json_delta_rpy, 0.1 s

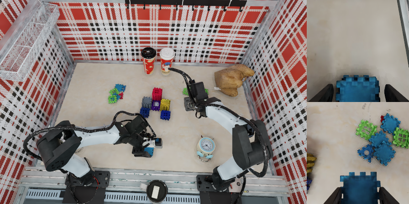R 384 -188 103, 60 6 -79, 20 -98 8, 49. L 138 21 37, -8 -55 -83, -99 10 3, 65. Camera -169 -8 942, 54 2 -84, 4 -100 0

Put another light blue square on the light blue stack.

{"right": {"position": {"x": -14.6, "y": 9.0, "z": -2.1}, "rotation": {"roll": -0.1, "pitch": 0.6, "yaw": 4.6}, "grip": 0.40}, "left": {"position": {"x": 16.7, "y": 6.7, "z": 7.9}, "rotation": {"roll": -0.1, "pitch": 0.0, "yaw": 0.2}, "grip": 0.71}}
